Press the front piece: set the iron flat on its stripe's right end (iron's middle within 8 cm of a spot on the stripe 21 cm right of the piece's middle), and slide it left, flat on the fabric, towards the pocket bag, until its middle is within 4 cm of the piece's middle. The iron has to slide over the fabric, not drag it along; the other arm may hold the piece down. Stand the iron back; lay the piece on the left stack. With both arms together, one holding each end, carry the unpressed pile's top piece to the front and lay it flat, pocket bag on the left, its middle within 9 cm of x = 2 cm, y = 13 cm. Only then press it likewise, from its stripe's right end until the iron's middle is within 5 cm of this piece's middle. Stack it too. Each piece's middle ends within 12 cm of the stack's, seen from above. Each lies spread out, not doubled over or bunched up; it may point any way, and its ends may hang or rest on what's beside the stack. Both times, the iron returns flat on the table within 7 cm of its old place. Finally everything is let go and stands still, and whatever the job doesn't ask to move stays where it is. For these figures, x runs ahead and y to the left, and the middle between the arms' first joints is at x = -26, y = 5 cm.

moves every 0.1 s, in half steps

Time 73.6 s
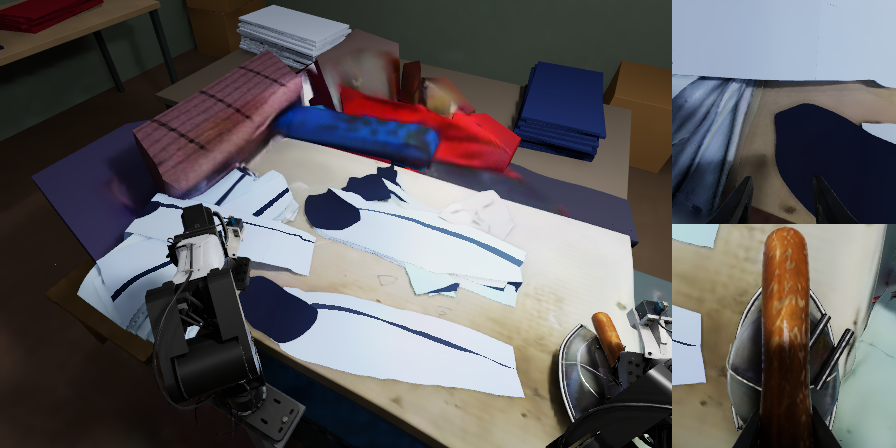C546 R622664319507590542598501482031 L445677382507591541599499484045

R454502511499470503490
R433504518499456503490
R414504520498448505490
R402504522499442507490
R395506518498442510490
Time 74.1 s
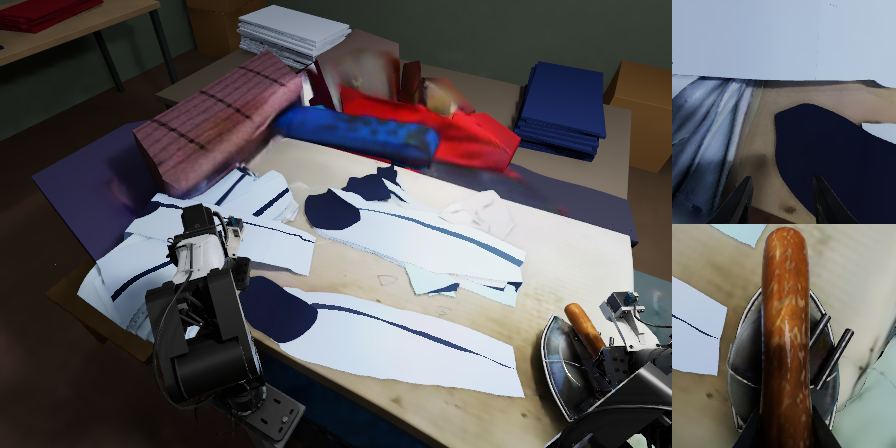C546 R615663324500590544600496507031 L445677382507591541599499484045

R393510513496442511490
R391514509495442512490
R390516508493442512490
R391516505492442515490
R390516503492442515490
